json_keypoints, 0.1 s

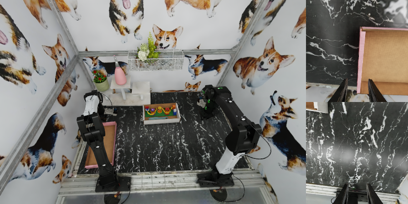R 320 -276 193, -1 1 -100, 19 -98 -1, 28. L 415 421 90, -1 -2 -100, -99 -11 1, 31. Camera -121 78 895, 65 -3 -76, -4 -100 0
{"right": {"points": [322.0, -276.8, 313.2, 315.8, -252.6, 193.5, 324.9, -299.6, 193.1]}, "left": {"points": [416.0, 422.9, 210.3, 389.6, 418.3, 90.5, 440.6, 423.7, 90.1]}}

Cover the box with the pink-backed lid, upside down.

{"right": {"points": [321.8, -276.8, 313.3, 315.7, -252.9, 193.5, 324.7, -299.3, 193.1]}, "left": {"points": [413.9, 431.4, 196.0, 388.4, 430.2, 76.1, 438.8, 433.7, 76.0]}}
